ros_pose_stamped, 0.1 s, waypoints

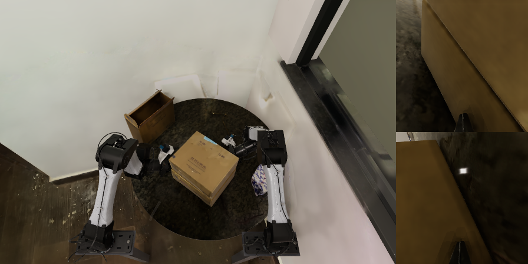R 383 -149 36, -28 84 -47, -5 -50 -87, 0. L 353 64 46, 15 -93 -35, -87 -29 39, 0. Camera -116 -15 1114, 53 -2 -85, 0 -100 2
right_pose: {position: {x: 0.3826, y: -0.1492, z: 0.0355}, orientation: {x: -0.855, y: -0.051, z: 0.134, w: 0.498}}
right_gripper: {position: 0.0000}
left_pose: {position: {x: 0.3532, y: 0.0642, z: 0.0460}, orientation: {x: 0.725, y: -0.384, z: 0.347, w: 0.454}}
left_gripper: {position: 0.0000}

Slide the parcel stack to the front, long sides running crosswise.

right_pose: {position: {x: 0.3741, y: -0.1302, z: 0.0526}, orientation: {x: -0.852, y: -0.116, z: 0.160, w: 0.486}}
left_pose: {position: {x: 0.3069, y: 0.0683, z: 0.0596}, orientation: {x: 0.804, y: -0.306, z: 0.212, w: 0.464}}
